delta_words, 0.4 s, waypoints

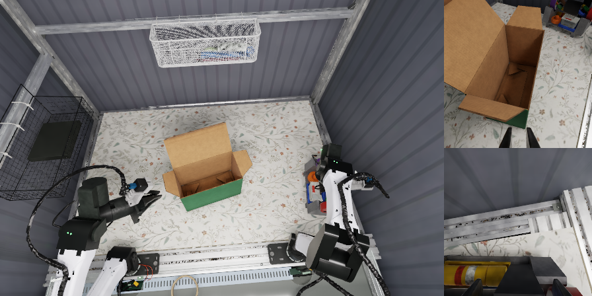R 426 821 289, 61 79 -6, -11 1 -99, 58. L -214 704 243, 74 48 48, 54 2 -84, 12. Camera 962, -1 86 51, 100 1 0

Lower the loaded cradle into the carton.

R right 2 down 3 near 2 tipnear 1 close 4 L right 5 down 2 away 1 cw 1 tipright 1 close 1
